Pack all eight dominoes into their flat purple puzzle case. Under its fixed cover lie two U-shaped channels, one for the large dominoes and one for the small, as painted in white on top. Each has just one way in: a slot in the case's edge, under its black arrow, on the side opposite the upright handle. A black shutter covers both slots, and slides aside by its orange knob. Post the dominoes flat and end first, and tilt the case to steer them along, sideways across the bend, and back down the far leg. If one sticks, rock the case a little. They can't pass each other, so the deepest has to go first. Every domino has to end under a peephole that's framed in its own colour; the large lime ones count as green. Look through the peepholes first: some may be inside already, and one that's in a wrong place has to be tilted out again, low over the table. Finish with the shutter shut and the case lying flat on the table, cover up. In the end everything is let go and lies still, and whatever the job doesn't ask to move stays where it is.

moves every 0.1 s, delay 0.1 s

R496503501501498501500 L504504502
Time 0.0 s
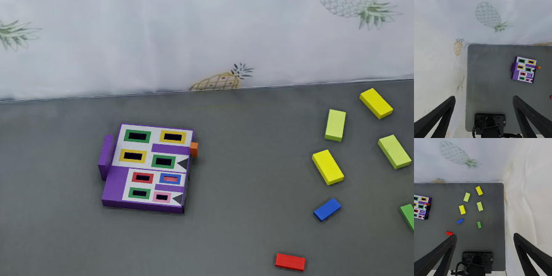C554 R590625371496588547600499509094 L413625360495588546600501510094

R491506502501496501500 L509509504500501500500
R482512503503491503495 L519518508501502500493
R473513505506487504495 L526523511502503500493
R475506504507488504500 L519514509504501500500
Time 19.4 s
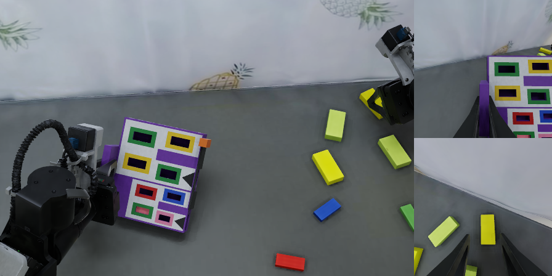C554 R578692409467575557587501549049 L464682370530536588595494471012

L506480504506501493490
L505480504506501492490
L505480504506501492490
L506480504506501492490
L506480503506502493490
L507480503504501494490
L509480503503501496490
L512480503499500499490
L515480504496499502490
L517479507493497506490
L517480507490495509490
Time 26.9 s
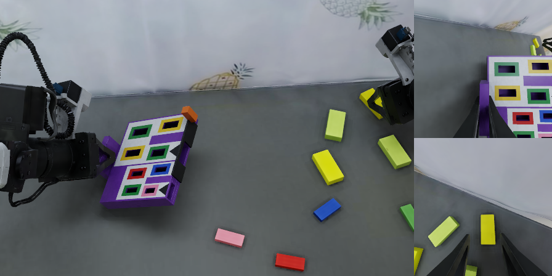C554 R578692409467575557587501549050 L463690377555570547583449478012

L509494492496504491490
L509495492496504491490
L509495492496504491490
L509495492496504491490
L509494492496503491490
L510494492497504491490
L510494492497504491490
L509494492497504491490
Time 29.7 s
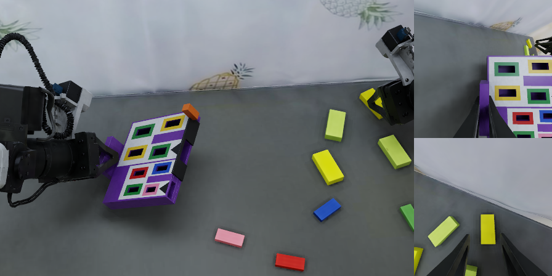C554 R579693409467576556587502549050 L464689376560567544579444477012

R505524502 L502499496
R502525503 L501499497
R500523502501498500494
R499520503501498500494
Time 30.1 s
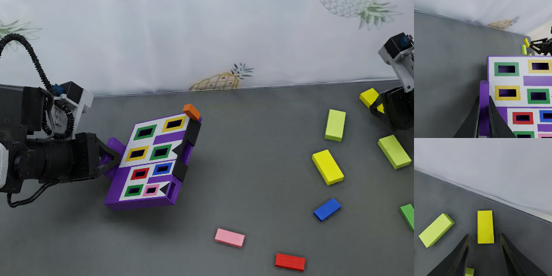C554 R580697409468576557588502548046 L465689376562566543578442477012

R499516503501498500460
R499514503501498500460
R499512502501498500474
R499513501500498500474
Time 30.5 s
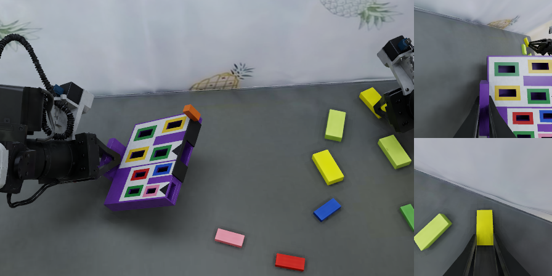C554 R580698409468575558588501548027 L465689375562566542578442477012

R499513501500498500474
R499513501
R499513501
R499513501
R499513501
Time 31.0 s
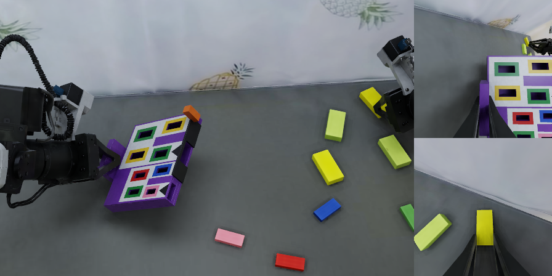C554 R580698410468575558588501548027 L465689375562566542578442477012

R499506499
R499500496
R498485494496499500490
R498470493496499500490
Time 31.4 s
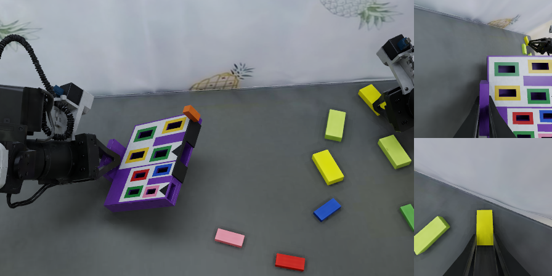C554 R580698410467574558587500549027 L465689375562566542578442477012

R490451488496498498490
R482433486499496497490
R475433484502495495490
R467444481502493494490
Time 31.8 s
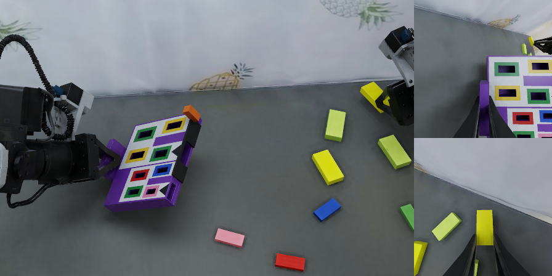C554 R577685407466575557586500551027 L465689375562566542578442477012

R466461475499493493490
R467474471497493492490
R468477470497494491490
R467478469499494491490
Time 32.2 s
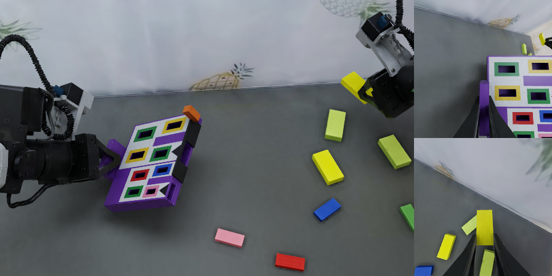C554 R563676399464577553579495561027 L465689375562566542578442477012

R480483477499497493490
R481486475499498494490
R479488473498498493490
R470485468498496492490
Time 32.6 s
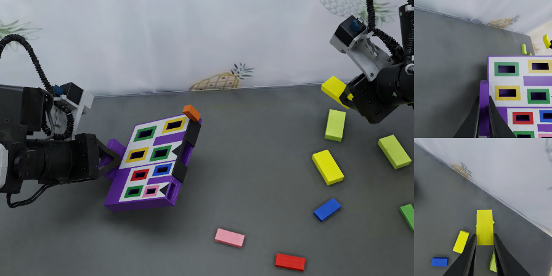C554 R556674394465579550574491566027 L465689375562566542578442477012

R478485475499498495490
R482484476500499495490
R481484475500500494490
R474482471500498493490
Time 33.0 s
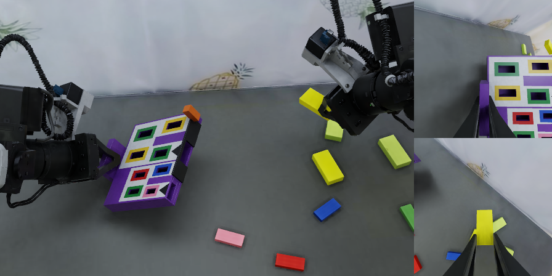C554 R547672387466581547568487572027 L465689375562566542578442477012

R481483477500499495490
R484481479501500495490
R481478480502500494490
R472472476503498494490
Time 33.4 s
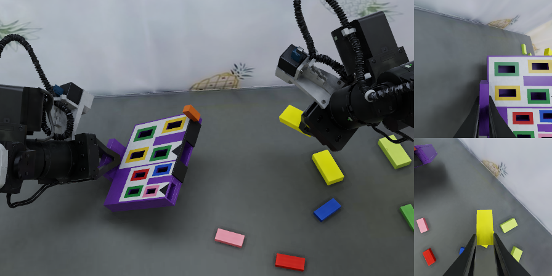C554 R536672378467585541560485579027 L465689375562566542578442477012

R479471484504499496490
R483471486504501496490
R482472483503501495490
R474471477503498494490
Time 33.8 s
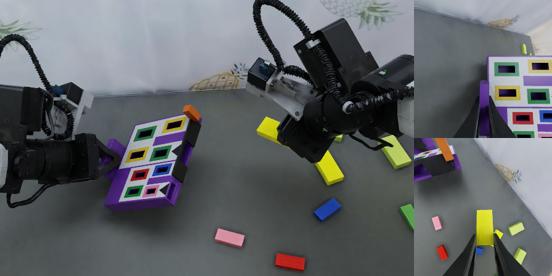C554 R529669373468586540555482582027 L465689375562566542578442477012

R469473476503497494490
R471478477502499493490
R479485482501501493490
R481489488500502494490
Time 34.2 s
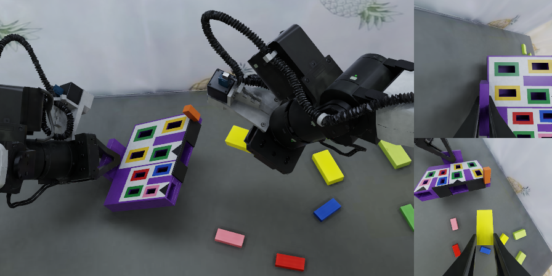C554 R516664364467586538546479587027 L465689375562566542578442477012

R485490494501504495490
R484489497502504496490
R490489498502504497490
R493489500502505498490
